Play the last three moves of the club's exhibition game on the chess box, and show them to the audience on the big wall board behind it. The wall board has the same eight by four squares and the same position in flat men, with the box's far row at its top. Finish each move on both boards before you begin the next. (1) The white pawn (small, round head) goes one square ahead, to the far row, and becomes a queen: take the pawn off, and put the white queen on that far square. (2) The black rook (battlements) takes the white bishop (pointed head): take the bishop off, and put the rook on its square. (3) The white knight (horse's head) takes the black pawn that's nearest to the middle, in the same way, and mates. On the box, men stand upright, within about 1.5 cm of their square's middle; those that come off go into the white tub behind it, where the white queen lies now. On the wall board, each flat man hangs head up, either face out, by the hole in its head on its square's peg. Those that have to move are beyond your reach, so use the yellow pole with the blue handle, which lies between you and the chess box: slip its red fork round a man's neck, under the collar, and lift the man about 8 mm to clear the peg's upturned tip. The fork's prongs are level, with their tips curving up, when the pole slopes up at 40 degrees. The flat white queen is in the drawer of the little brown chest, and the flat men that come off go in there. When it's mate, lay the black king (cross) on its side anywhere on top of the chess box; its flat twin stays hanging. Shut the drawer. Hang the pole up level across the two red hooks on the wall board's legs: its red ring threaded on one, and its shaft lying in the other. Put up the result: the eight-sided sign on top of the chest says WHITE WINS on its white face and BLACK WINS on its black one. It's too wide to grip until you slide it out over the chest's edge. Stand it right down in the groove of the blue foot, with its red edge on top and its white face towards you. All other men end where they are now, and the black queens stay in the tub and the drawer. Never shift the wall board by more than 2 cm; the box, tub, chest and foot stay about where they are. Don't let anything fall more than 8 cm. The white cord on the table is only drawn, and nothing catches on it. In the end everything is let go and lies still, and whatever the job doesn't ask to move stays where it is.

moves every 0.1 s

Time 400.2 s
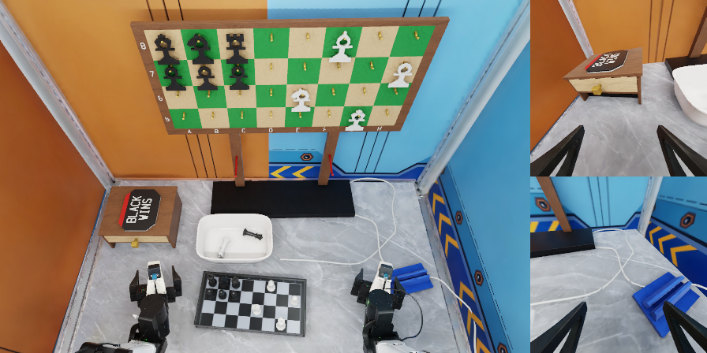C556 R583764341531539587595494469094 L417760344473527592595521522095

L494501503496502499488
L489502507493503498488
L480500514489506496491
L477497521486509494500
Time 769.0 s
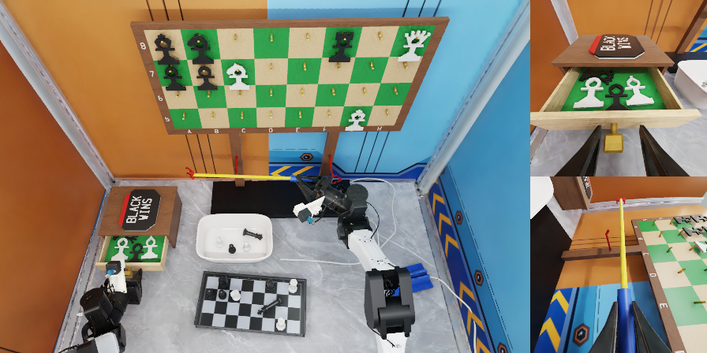C556 R523726402418493556509400501018 L399764347503540592600498497050

R500505500 L492502544499496501500
R500505500 L492502542499496501500
R500504500 L493502531499496500500
R499505500 L493503526498497500500
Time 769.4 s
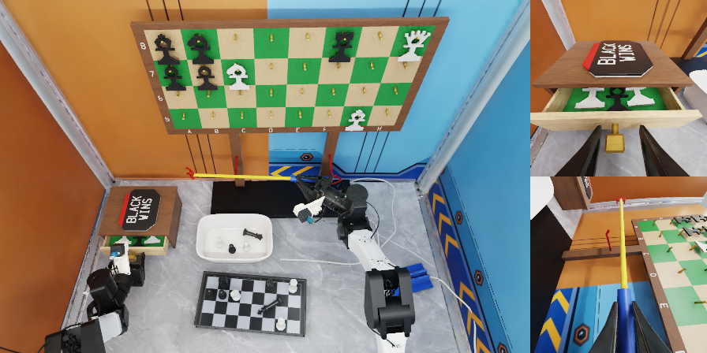C556 R523726402418493556509400501018 L398764359502539592600499498050

R499504500 L494504522498497500500
R500504500 L494506523498497500500
R500504501 L495506520498497500500
R500504501 L495507517498498500500
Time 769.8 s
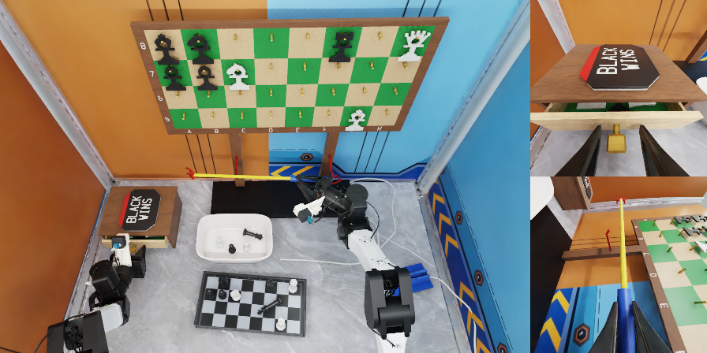C556 R523726402418493556509400501018 L398764365502539592600499498050

R500504500 L495508514498498500500
R500504501 L495508513498498501500
R500504500 L496508513497498501500
R500504500 L497507511497498500500
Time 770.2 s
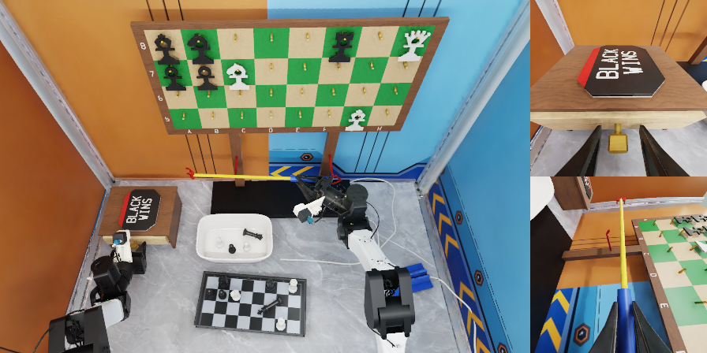C556 R523726402418493556509400501018 L398764367502539592600499499050

R500504500 L496505509499498501500
R500504500 L496503507
R500504500 L496503506
R500504501 L496502506
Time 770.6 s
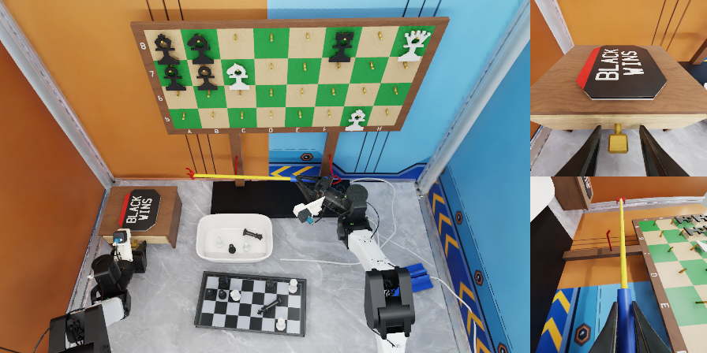C556 R523726402418493556509400502018 L398764368501539592600499499050

R500503501 L496502506
R499502500 L496502506
L496502506
L496502506
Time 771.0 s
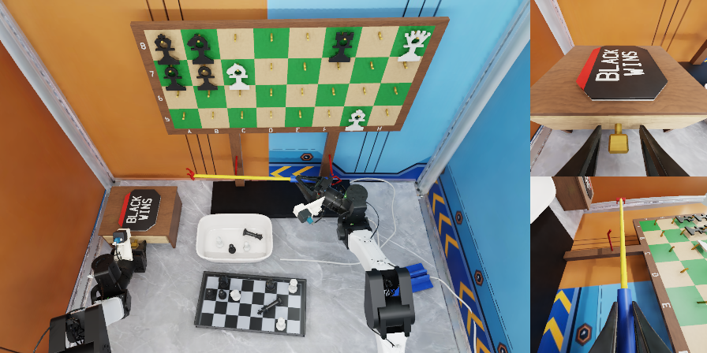C556 R523727402418494556509400502018 L398764369501539592600499499050

L497502505
L498503503
L499503501
L500502501
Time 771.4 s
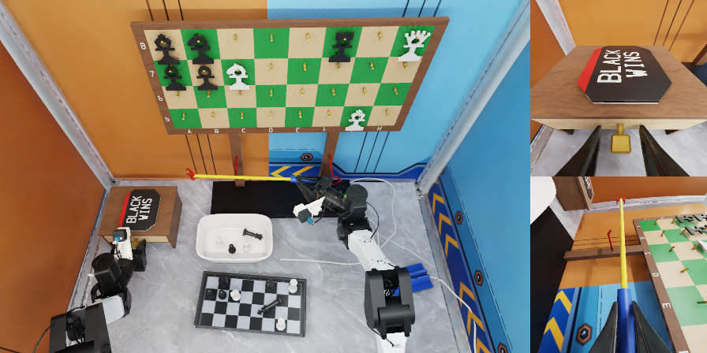C556 R523727402418494556509400503018 L397765369500539592600500500050

L500502501
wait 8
R501501506500502499490 L502501491501501500500
R501503512501503499490 L503502481501502499500
R499503514502504498490 L503500472500501499500
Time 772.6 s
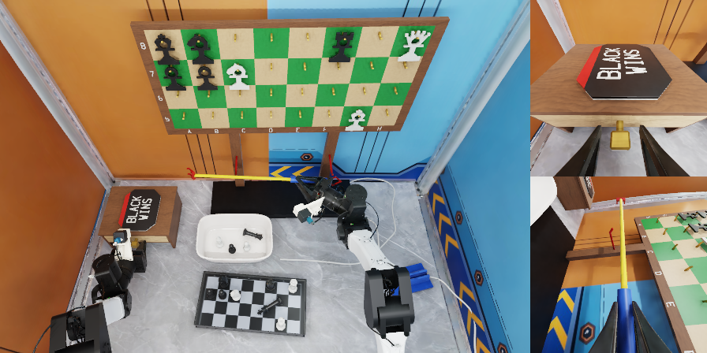C556 R523729404418495557509401505018 L398767367500540592600499500050

R496500514503503498490 L503496469
R495495510504502498490 L501486474501501500500
R495489506506501498490 L500480480
R496488502506500498490 L501485482
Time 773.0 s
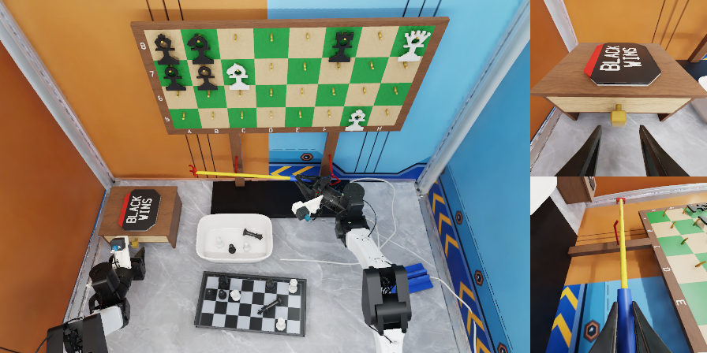C556 R523732406420497559508401506018 L398763362500539592600499501050

R497488501506499499490 L503491483
R497488501505499499490 L502495483498502499500
R497488501505499499490 L501497487
R497488500505499499490 L500497491499501500500
